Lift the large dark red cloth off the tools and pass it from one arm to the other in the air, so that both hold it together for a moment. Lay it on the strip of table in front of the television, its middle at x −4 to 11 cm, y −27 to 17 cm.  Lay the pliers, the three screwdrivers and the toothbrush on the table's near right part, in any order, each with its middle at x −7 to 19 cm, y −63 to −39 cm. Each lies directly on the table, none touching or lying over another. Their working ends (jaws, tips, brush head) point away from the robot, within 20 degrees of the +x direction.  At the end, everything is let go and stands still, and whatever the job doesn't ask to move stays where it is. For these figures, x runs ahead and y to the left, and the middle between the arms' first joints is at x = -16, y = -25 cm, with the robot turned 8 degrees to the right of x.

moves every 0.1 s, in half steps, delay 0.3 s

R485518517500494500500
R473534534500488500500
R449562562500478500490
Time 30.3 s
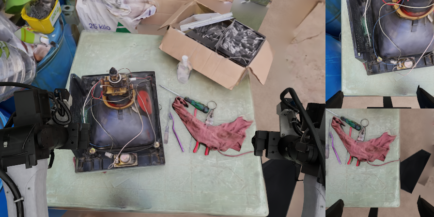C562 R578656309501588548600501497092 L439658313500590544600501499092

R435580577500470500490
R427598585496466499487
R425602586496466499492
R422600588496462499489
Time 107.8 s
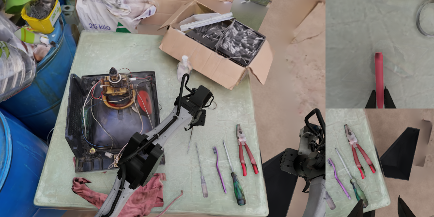C562 R600680302512592537595501469041 L536731360520594528597484484009

L536386472513558489493
L545398452516586485493
L547420429514608485493
L548444415511620488493
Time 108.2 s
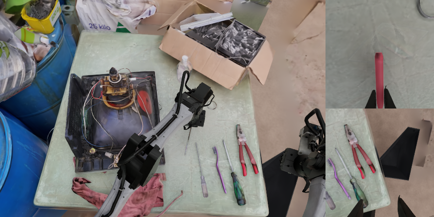C562 R600680302512592537595501469041 L534724354518596520596487476009

L552464408509626490493
L551470404509630490493
L551466404512630484493
L552464406515630481493
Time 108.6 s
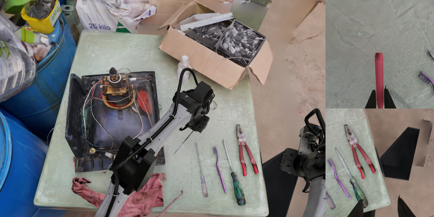C562 R600680302512592537595501469041 L537718345529595509576483437009

L554464406517630480493
L554464408520630476493
L556464415522628470493
L552470416522626470493
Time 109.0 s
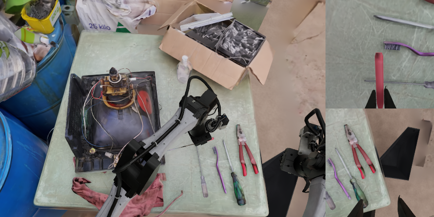C562 R600680302512592537595501469041 L542718326529595484518479404009

L551470418524626469493
L549474420524626469493
L547474419522626468493
L547476419522624468493
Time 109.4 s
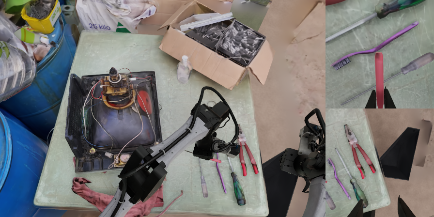C562 R600680302512592537595501469041 L546716310523593473458484411009

L545502427522616470493
L540528430519608474493
L526554453515578481493
L512572476509548488493
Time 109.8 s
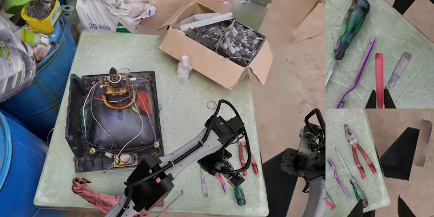C562 R600680302512592537595501469041 L551715297516593467417495445009

L502572492505526495493
L500564500505514497493
L504542501502508499493
L502526499
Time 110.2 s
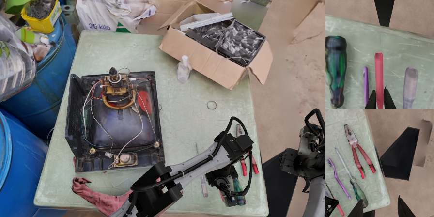C562 R600680302512592537595501469041 L554723289513594467402506479009

L504514499
L506514500
L504514499
L504512501
